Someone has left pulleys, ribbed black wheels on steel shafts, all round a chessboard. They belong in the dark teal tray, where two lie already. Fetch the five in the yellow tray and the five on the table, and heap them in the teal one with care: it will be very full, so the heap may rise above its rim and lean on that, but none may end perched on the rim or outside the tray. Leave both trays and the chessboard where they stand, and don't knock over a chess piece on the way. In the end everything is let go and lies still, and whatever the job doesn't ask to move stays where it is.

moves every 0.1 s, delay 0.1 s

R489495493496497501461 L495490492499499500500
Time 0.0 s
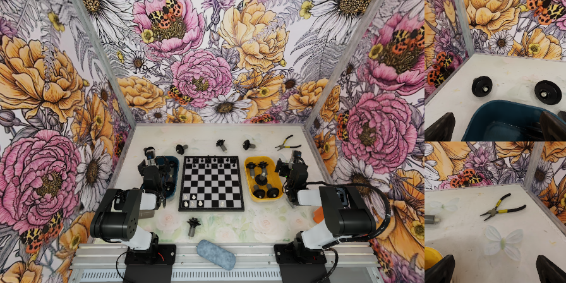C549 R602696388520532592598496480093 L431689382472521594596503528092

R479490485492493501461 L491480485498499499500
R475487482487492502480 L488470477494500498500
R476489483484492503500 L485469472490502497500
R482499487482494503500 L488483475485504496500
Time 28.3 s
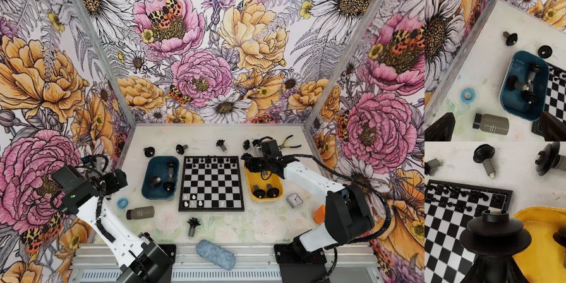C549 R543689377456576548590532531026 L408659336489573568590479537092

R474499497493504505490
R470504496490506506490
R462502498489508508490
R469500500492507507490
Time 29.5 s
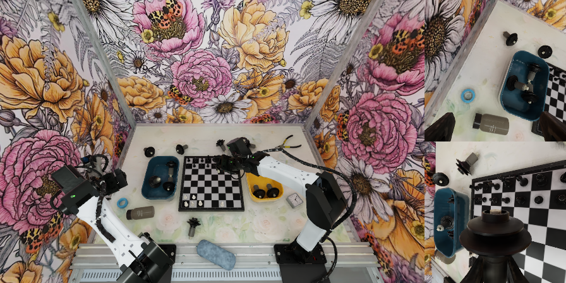C549 R509687371444575535581558506026 L408659336489573568590479537092

R461497505488515511490
R460497504488516511490
R459498504487516510490
R461498505488515509490
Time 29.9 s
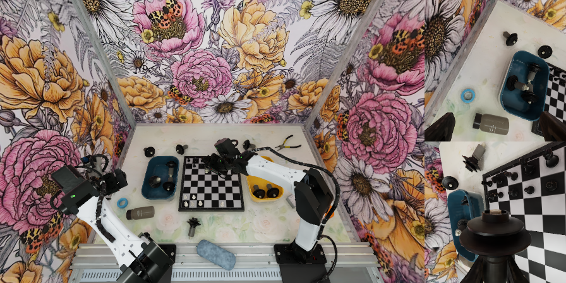C549 R496686369440573532574566490026 L408659336489573568590479537092

R461498504487515509490
R462501502486516509490
R466502503487515507490
R464503502486515507490
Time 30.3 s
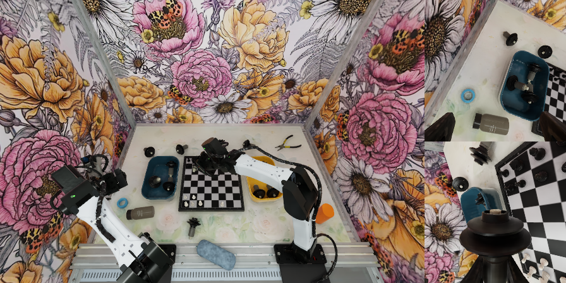C549 R480684368435570529564571471026 L408659336489573568590479537092

R463503502485516507490
R465502503486515506490
R463505502487513505490
R462507501488511504490
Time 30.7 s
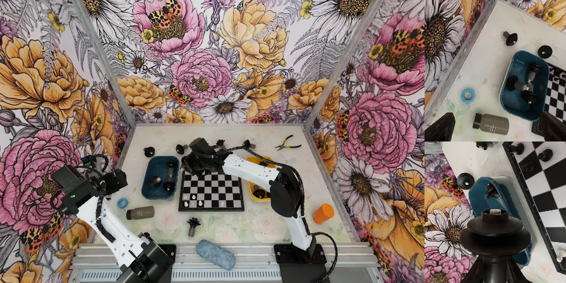C549 R468683367432568527555572457026 L408659336489573568590479537092

R460509501489511503490
R472511501492509501490
R476520500494507499490
R477527501495505498490
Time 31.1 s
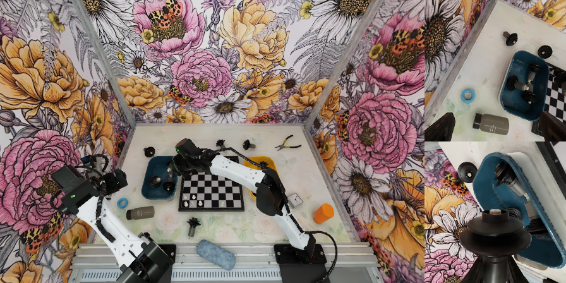C549 R455683366430567524549570448026 L408659336489573568590479537092

R474530504497504499490
R479529504498504498490
R488529503498503497490
R494524504500503498490
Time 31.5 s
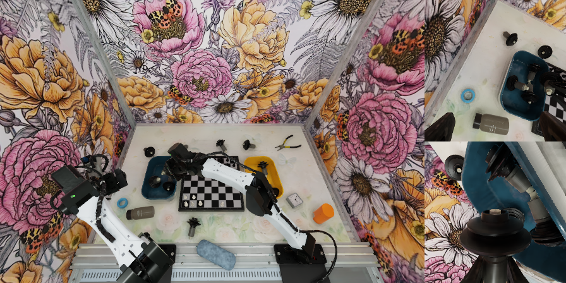C549 R447692364430568522549567444026 L408659336489573568590479537092

R497520506501503499490
R497519507501503499490
R497523507501503499490
R498524506501503499490
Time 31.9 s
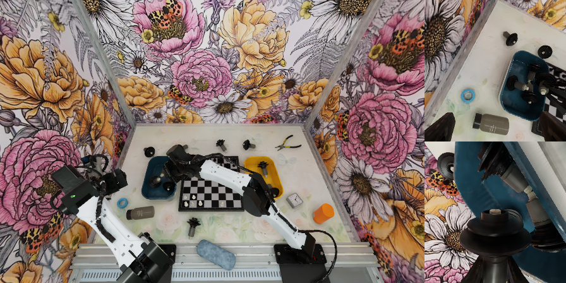C549 R446693364430568522548567444026 L408659336489573568590479537092

R500523508501503498490
R501522510501503498490
R502520512501504499490
R503519513502504499490
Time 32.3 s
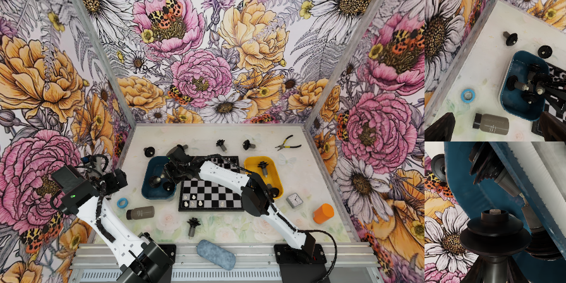C549 R446696365431569521549567444026 L408659336489573568590479537092

R502518511502504499490
R502516510501503499490
R502514510501503499490
R502514509501503499490
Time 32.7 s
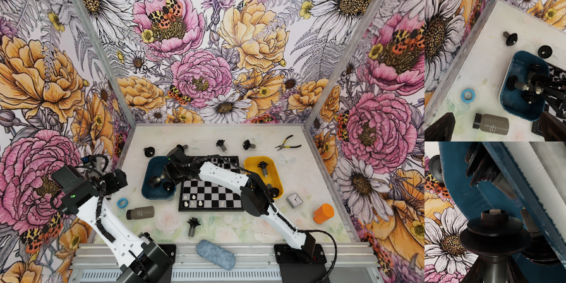C549 R446697365430568522548567444026 L408659336489573568590479537092

R502514509501503499490
R502514509501503498490
R503514509501503498490
R504511507501503498490
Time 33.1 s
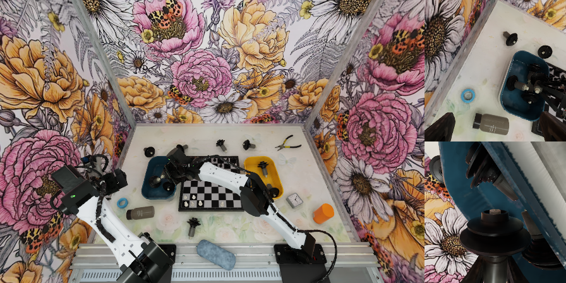C549 R445699365431568522548567444026 L408659336489573568590479537092

R503504505
R501498503501501500514
R499495501501500501513
R499495500500500501512
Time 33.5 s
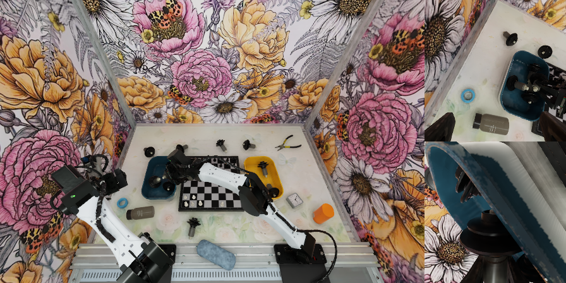C549 R446702367432569525547567443037 L408659336489573568590479537092

R500497499
R501498498
R501498498
R501498498
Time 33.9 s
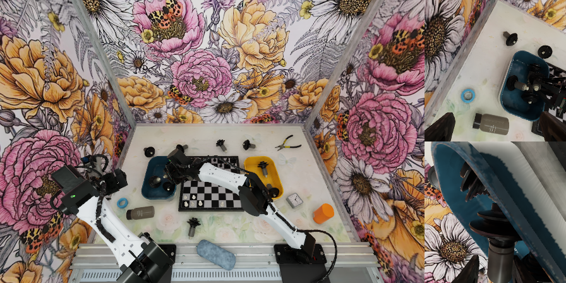C549 R446701367431568525547568443037 L408659336489573568590479537092

R501498498
R501498498
hold
hold
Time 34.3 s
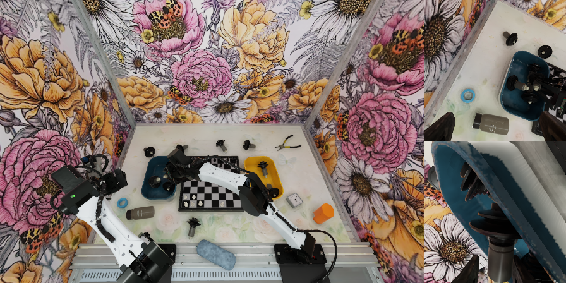C549 R446701367432569525547567443038 L408659336489573568590479537092

hold
hold
hold
hold
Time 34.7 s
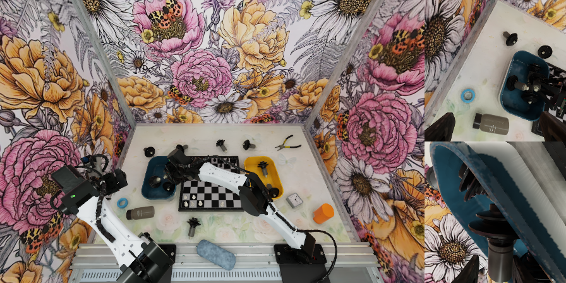C549 R446701367432569525548567443038 L408659336489573568590479537092

R508491499
R518483498500501500500
R534471496501501500500
R546457496503502501500
R548454500507500500500
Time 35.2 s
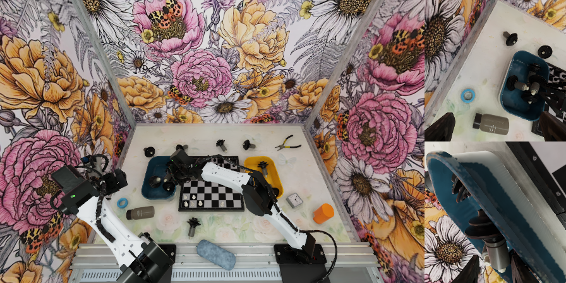C549 R453700365435572524550564441038 L408659336489573568590479537092

R544460502510498499500
R541475502511496496500
R532494500508497494500
R535503501509495490505
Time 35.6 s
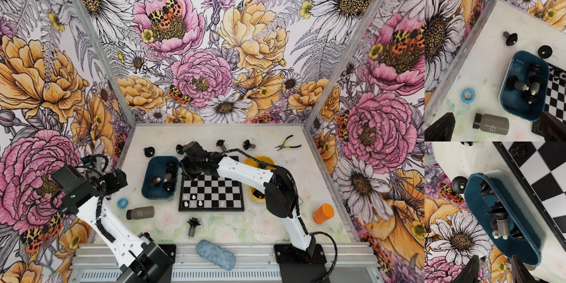C549 R467685365435570529549568445038 L408659336489573568590479537092

R540505502511493488505
R543505502512492487500
R547504503514491484500
R548505504516489482500
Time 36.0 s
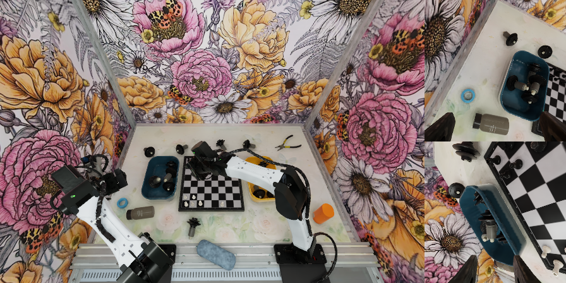C549 R477685366440573531558567454042 L408659336489573568590479537092

R538509501512491484500
R541513501511490482500
R544515501512489481500
R540515500509490483500
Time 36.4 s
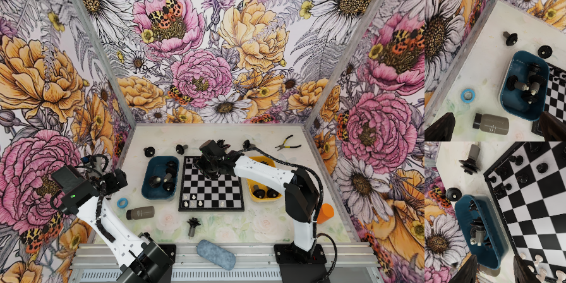C549 R488685367446576536569564468042 L408659336489573568590479537092

R543513501510490481500
R545511502510489480500
R540513499508490482500
R544514499507489481500
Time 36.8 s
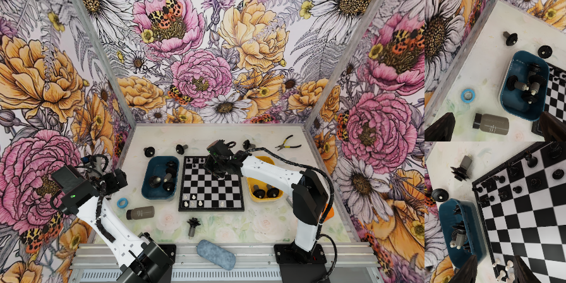C549 R501686369456580540582554481042 L408659336489573568590479537092

R547515499507488479500
R542516498506490481500
R545515498506489480500
R547516498505488478500
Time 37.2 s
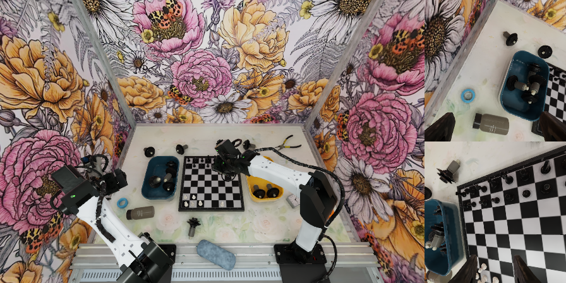C549 R510688370463583542589544491042 L408659336489573568590479537092

R543515498504490480500
R546515498503489479500
R549517497502488477500
R544516496501489479500
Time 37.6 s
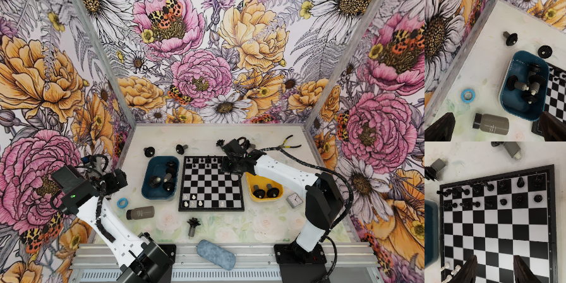C549 R521689371472586543595530502042 L408659336489573568590479537092

R547516496500489478500
R550517495499488477500
R546517494498489479500
R549517494497489479500
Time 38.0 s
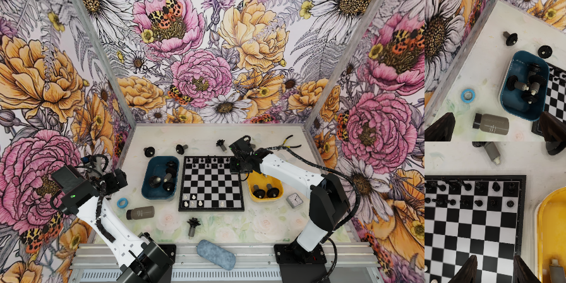C549 R533690373483588544598513512042 L408659336489573568590479537092

R550517493496489479500
R551517492495490479500
R554517492495492480500
R554517492494495482500
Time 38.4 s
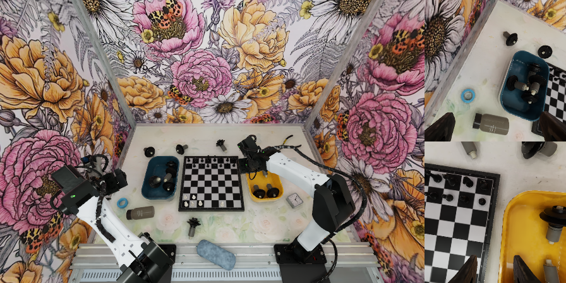C549 R547692375495590542598496520042 L408659336489573568590479537092

R554517492493496484500
R544515492494497487500
R538516490494499489500
R532516489494501492500
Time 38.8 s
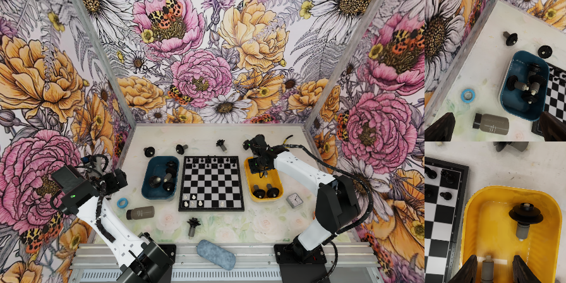C549 R559694376503591541597487521042 L408659336489573568590479537092

R530516490494503493500
R528515490495503494500
R524514489495502495500
R521514489495502495500
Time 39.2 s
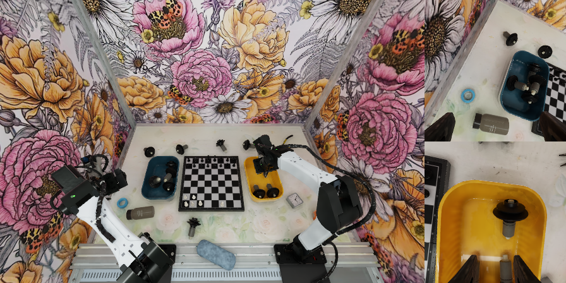C549 R567696376508592539597484517042 L408659336489573568590479537092

R518512491496502496500
R516512491496502496500
R516513490496501496500
R517512491496501496500
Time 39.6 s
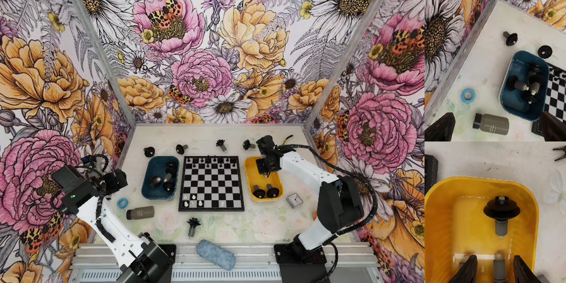C549 R570696376510592538597483515042 L408659336489573568590479537092

R515512491496501497500
R511510492497501497500
R508510491497500497500
R506510491497500497500
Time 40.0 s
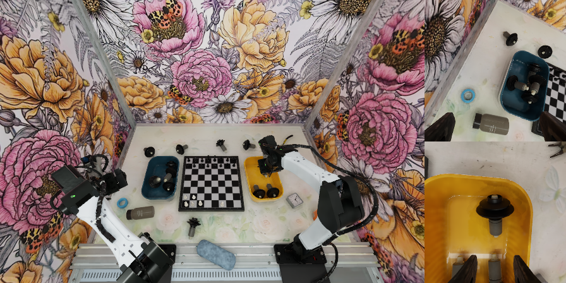C549 R572697376511592537598483514042 L408659336489573568590479537092

R506510491497500497500
R506510491497500497500
R505508492497500498500
R503504495
